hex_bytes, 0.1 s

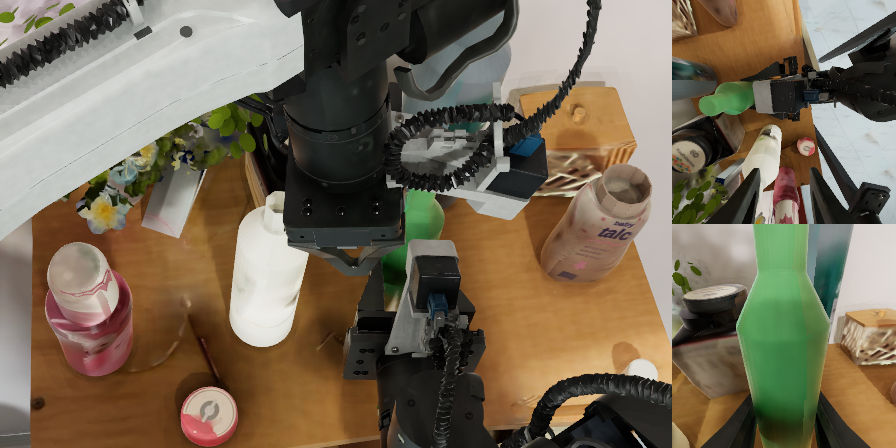R 112 695 383, -3 5 100, 100 2 3, 43. L 57 544 322, 18 98 -3, -5 -2 -100, 41. Camera 759, 7 85 52, 100 -8 0

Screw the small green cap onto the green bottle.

7F78018027EF7FE805B578027FD7F680280880A8F2
